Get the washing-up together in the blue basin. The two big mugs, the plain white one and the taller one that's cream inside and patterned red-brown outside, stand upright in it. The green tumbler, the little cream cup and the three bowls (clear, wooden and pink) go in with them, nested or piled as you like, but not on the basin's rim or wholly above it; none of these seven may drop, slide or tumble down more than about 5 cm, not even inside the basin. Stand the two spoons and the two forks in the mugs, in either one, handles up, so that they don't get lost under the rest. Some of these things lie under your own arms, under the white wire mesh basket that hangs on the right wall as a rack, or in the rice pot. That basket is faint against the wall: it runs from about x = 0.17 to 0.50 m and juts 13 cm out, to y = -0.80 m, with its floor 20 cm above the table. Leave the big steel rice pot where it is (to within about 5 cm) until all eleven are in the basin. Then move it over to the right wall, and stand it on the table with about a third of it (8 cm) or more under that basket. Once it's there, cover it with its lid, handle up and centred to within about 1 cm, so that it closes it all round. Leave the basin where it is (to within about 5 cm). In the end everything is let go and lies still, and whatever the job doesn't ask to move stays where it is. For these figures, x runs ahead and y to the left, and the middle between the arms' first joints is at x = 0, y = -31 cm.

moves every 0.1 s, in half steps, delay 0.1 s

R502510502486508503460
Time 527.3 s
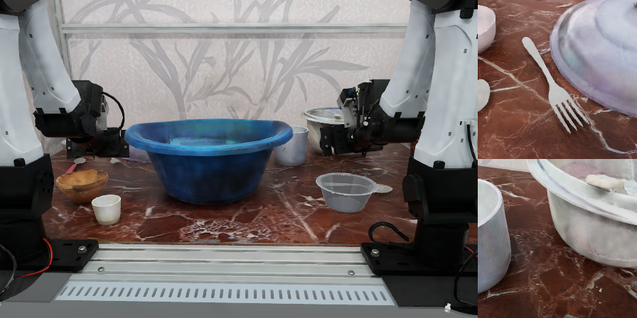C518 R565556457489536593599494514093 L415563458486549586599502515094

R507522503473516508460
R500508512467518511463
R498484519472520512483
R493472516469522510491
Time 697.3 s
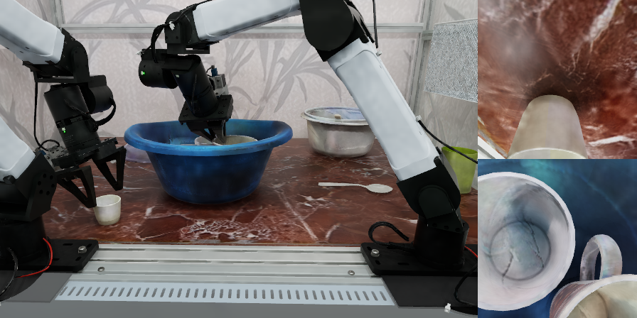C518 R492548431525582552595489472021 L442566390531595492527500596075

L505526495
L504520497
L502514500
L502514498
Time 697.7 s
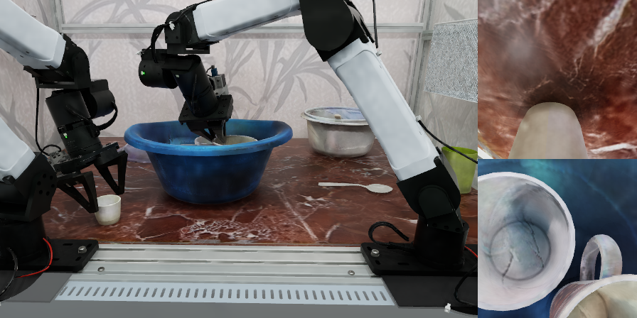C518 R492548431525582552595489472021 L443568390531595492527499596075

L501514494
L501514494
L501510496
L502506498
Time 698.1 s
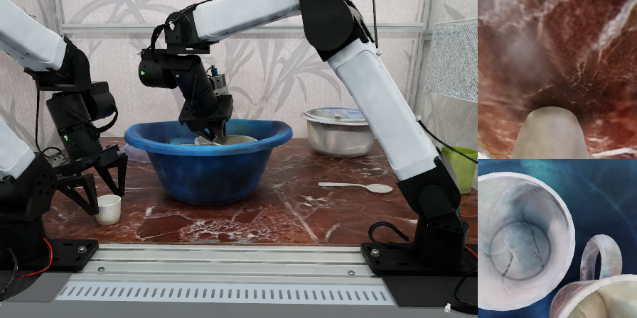C518 R492548431525582552595489472021 L443569390531595491526500597075

hold
hold
hold
hold
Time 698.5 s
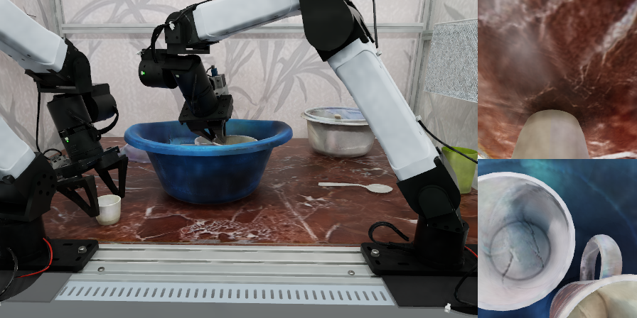C518 R492548431525582552595489472021 L443569390531595491525501597075

hold
L491476498498504500500
L485452495496506501500
L482434502498504500500
L482426510
L486448501
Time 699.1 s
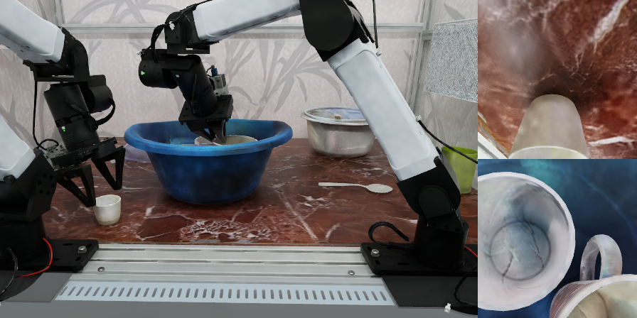C518 R492548431525582552595489472021 L441562391531595492525500597075

L490470492
L493486487
L494490493
L496490499
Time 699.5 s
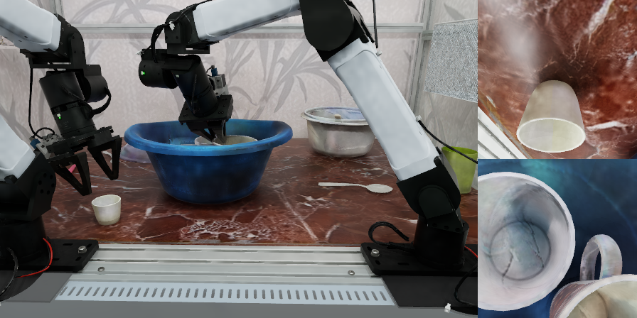C518 R492548431525582552595489472021 L441560390531595489526502597075

L496490501
L498490502
L501492504
L500496502
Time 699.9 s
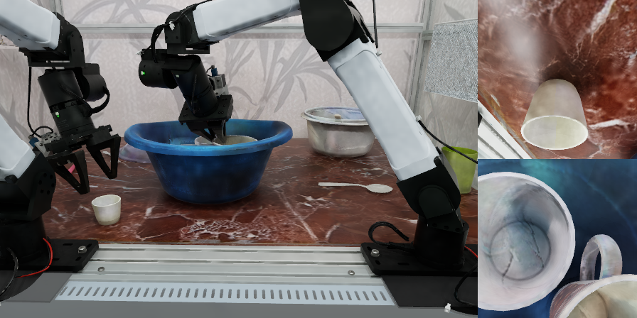C518 R492548431525582552595489472021 L440559390531595489527502596075

hold
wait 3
L507516503502498500500
L511530504504496499500
L513542503
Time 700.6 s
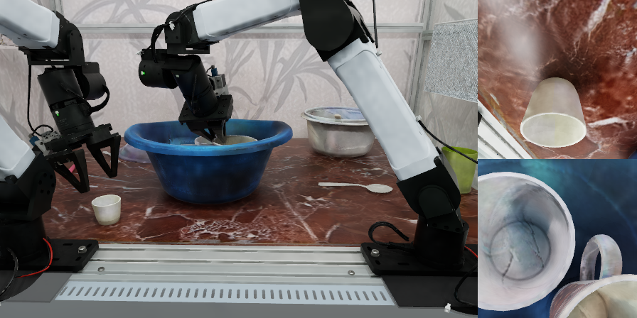C518 R492548431525582552595489472021 L440559391531595491527501596075

L511542502
L511536504
L509530504
L508530498
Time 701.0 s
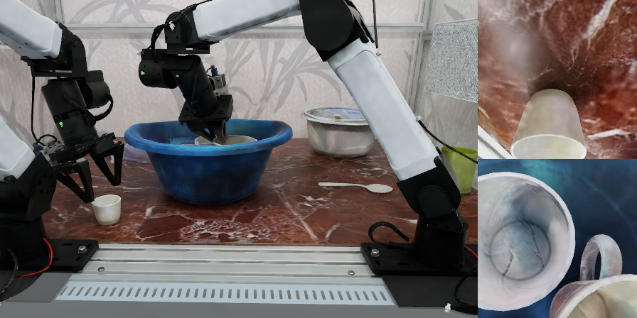C518 R492548431525582552595489472021 L442564391531595492527499596075

L507530496
L507530494496498501500
L507530494
L505526495
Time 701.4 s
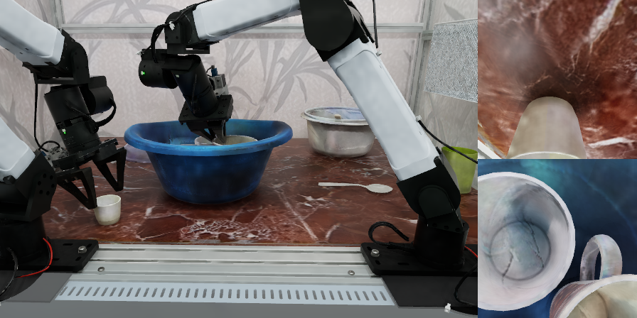C518 R492548431525582552595489472021 L443566390531595492527500596075

L505522495
L503516495
L501514496
L501514494
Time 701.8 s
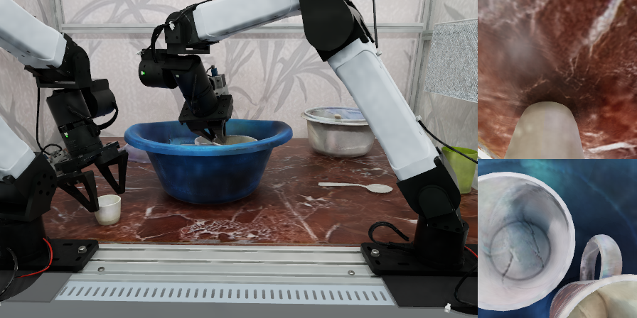C518 R492548431525582552595489472021 L443567391531595492527499596075

L500514492
L501512494
L502506498
hold
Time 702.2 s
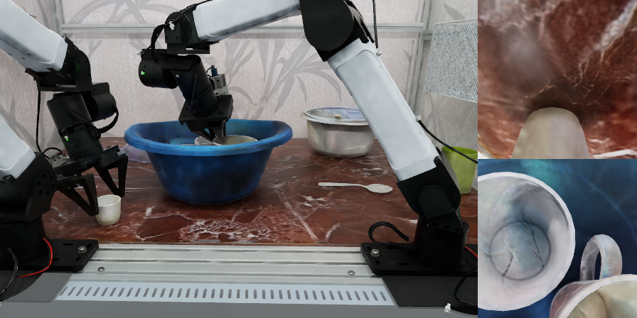C518 R492548431525582552595489472021 L443569390531595491526501597075

hold
hold
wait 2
L491478496498502500500
L484454493496504501500
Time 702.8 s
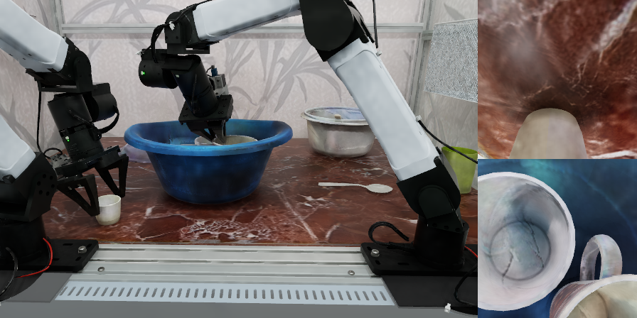C518 R492548431525582552595489472021 L443569390531595491526501597075

L482436500498504500500
L480424510504502499500
L486446503
L491470494
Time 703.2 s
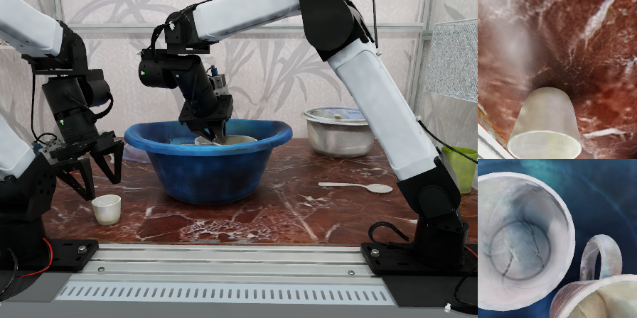C518 R492548431525582552595489472021 L441560392531595492524500597075

L496486489498506500500
L496488493
L498488498
L498488500
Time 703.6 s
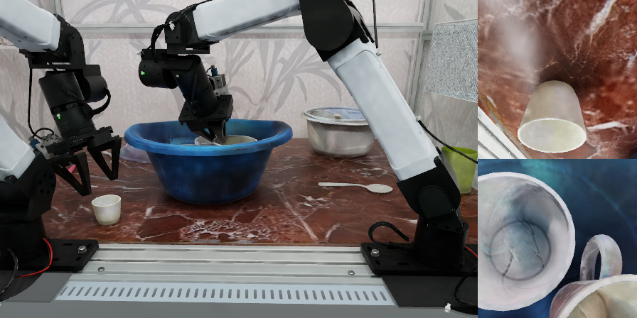C518 R492548431525582552595489472021 L440560390531595490526502597075

L498490502
L499492504
L498496502
hold
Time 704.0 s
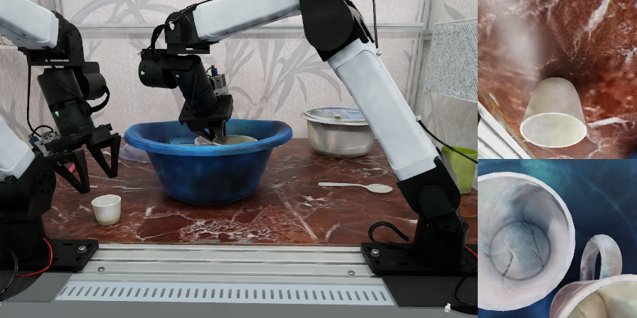C518 R492548431525582552595489472021 L440558390531595490527501596075

hold
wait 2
L505518503
L509530504502498500500
L513542503
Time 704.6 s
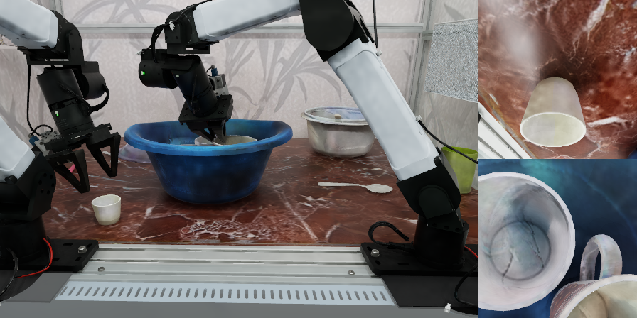C518 R492548431525582552595489472021 L440559391531595492527500596075

L513542502
L511538502
L508534500
L507532496
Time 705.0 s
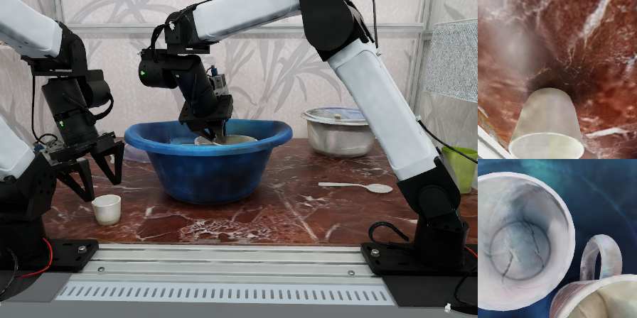C518 R492548431525582552595489472021 L442564391531595492527499596075

L507532494
L507530494
L507530493496498501500
L507526493
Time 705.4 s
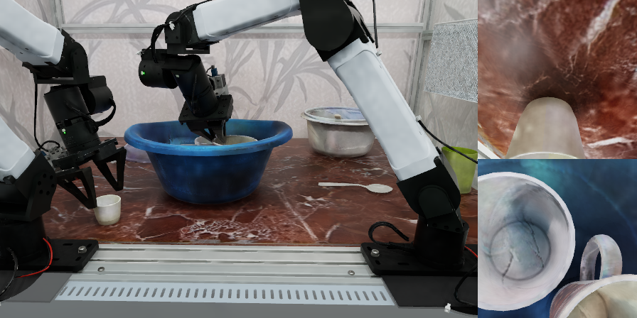C518 R492548431525582552595489472021 L442566390531595492527499596075

L505522493
L503518495
L501516494
L501514494494496501500
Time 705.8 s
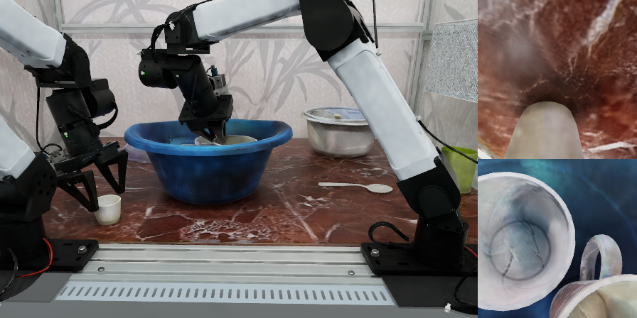C518 R492548431525582552595489472021 L443567391531595492527499596075

L500514492494496501500
L500514492
L501512494
L501508496
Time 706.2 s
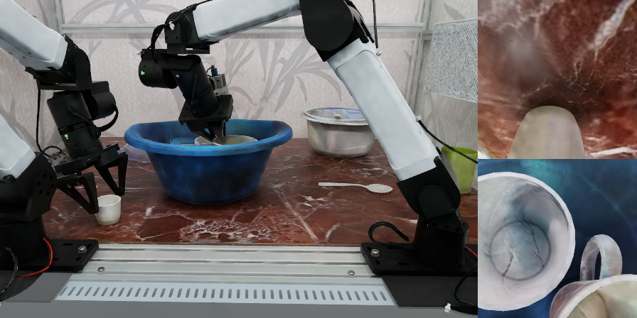C518 R492548431525582552595489472021 L443569390531595491526501597075

hold
hold
hold
hold
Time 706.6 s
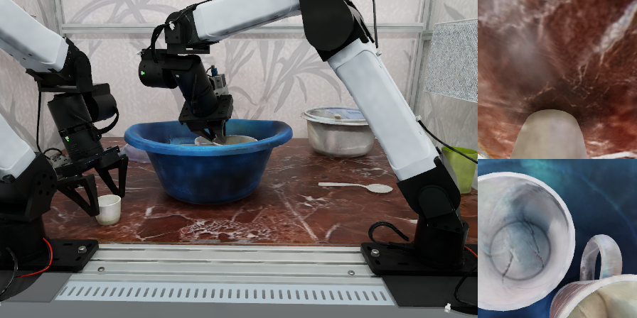C518 R492548431525582552595489472021 L443569390531595491525501597075

L493476495498504500500
L484454493
L482434500
L480424510504502499500
L486446503
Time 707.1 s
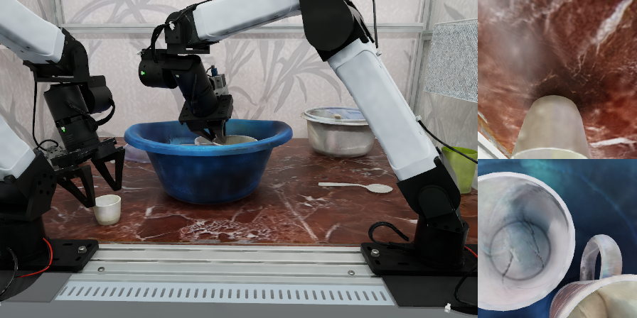C518 R492548431525582552595489472021 L441562391531595491525501597075

L491470494
L496486489
L497488495
L496488499
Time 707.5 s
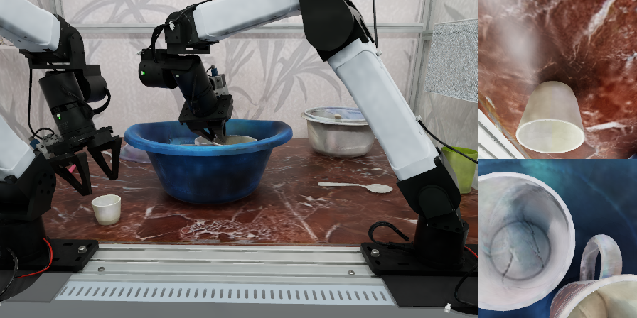C518 R492548431525582552595489472021 L440560390531595490525502597075

L496488501
L498488502
L498492502
L500496502
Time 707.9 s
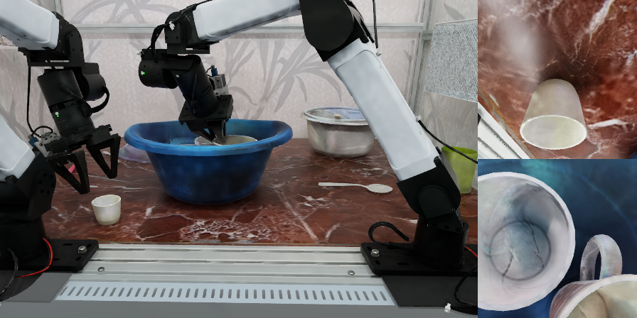C518 R492548431525582552595489472021 L440559390531595490526501596075

hold
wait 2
L507516503
L511532504502498500500
L513542503
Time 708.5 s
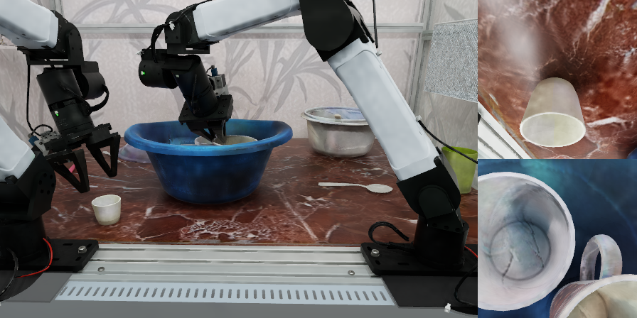C518 R492548431525582552595489472021 L440559391531595491527500596075

L513542502
L511536502
L509534502
L507534496
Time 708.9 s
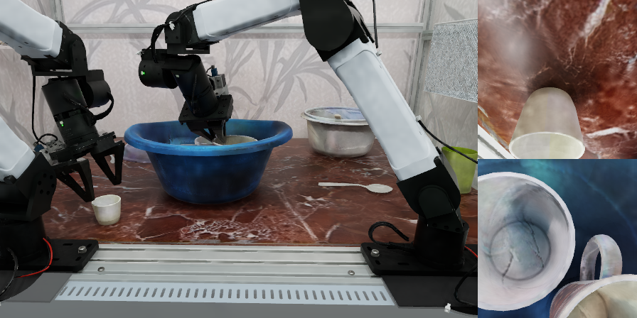C518 R492548431525582552595489472021 L442564391531595492527499596075

L507532494
L507530494496496501500
L505530495
L505526495
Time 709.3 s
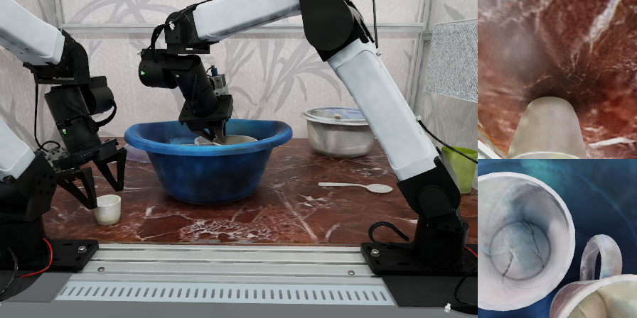C518 R492548431525582552595489472021 L443567390531595492527500596075

L503522495
L503516495
L501514494
L501514494
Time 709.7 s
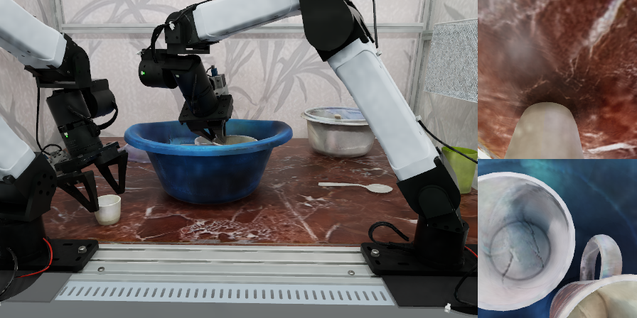C518 R492548431525582552595489472021 L443567391531595492527499596075

L500514492
L501512494
L502506498
hold
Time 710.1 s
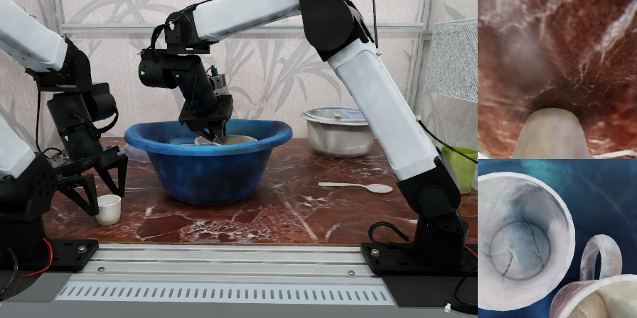C518 R492548431525582552595489472021 L443569390531595491526501597075

hold
hold
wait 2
L491478496498504500500
L484454493496506501500
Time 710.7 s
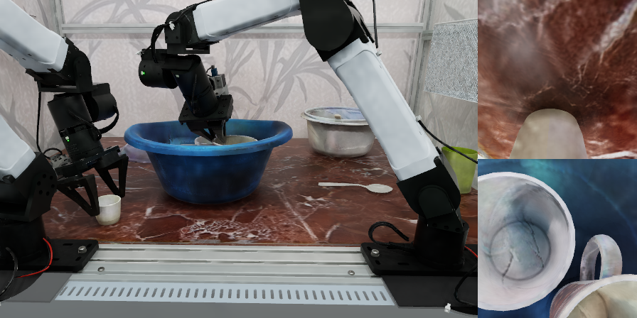C518 R492548431525582552595489472021 L443569390531595491525501597075

L482436500498504500500
L482424510504502499500
L486446503
L491468494
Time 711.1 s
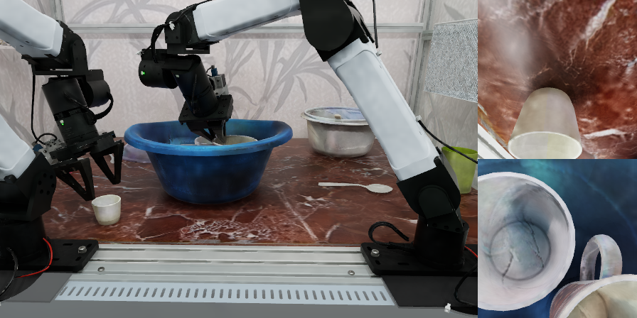C518 R492548431525582552595489472021 L441560392531595492524500597075

L494486489
L495488495
L496488499
L498488500
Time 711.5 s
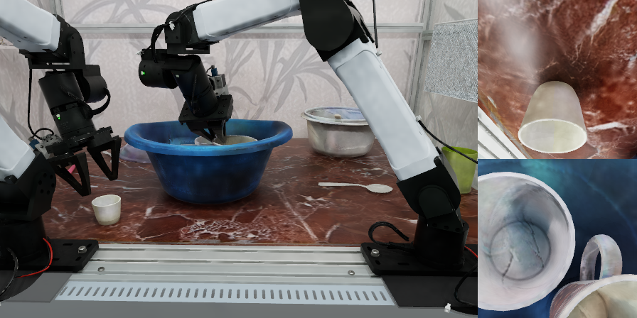C518 R492548431525582552595489472021 L440560390531595490525502597075

L498488502
L499492504
L500496502
hold
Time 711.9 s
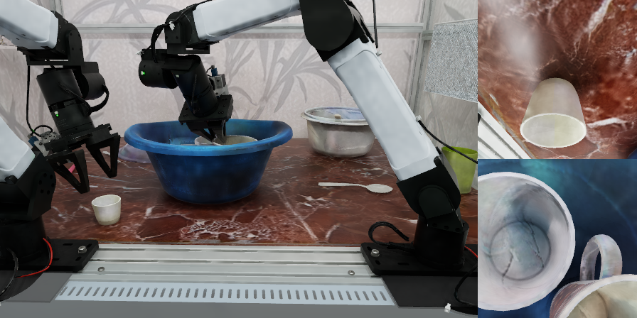C518 R492548431525582552595489472021 L440559390531595490526501596075

hold
L507516503
L511530504
L513542505502498500500
L513544502
L511538502
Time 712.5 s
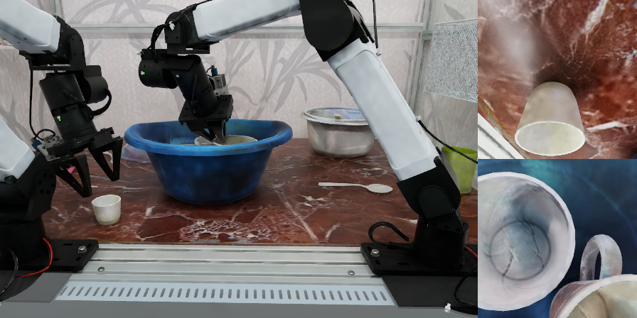C518 R492548431525582552595489472021 L441562390531595491528500596075

L509532502
L508532500
L507532496
L507532494496496501500
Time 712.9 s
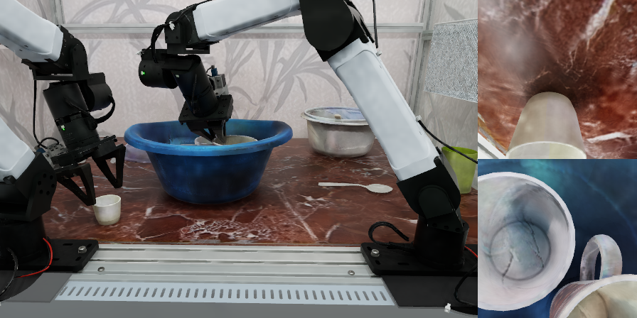C518 R492548431525582552595489472021 L442565390531595492527499596075

L505530495
L505526495
L503522495
L503516495
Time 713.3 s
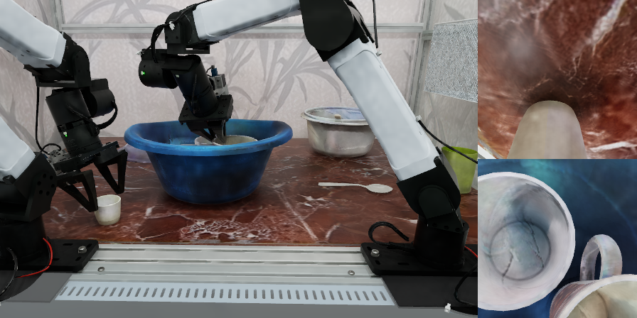C518 R492548431525582552595489472021 L443567390531595492527500596075

L501516496
L501514496
L501514494
L501512494
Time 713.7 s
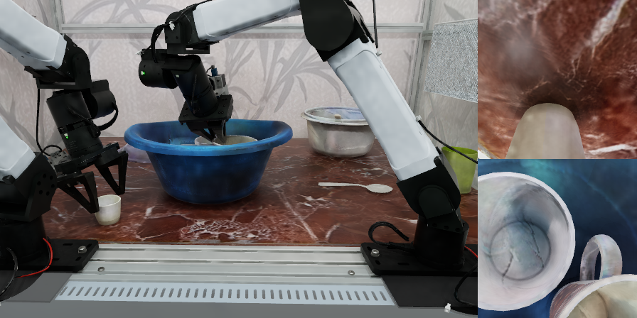C518 R492548431525582552595489472021 L443568390531595491526500596075

L502506498
hold
hold
hold
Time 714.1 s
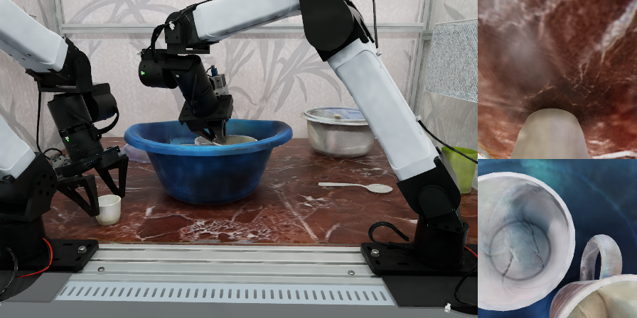C518 R492548431525582552595489472021 L443569390531595491525501597075

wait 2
L491478496498504500500
L484454493496504501500
L482434500
L480424510502502500500
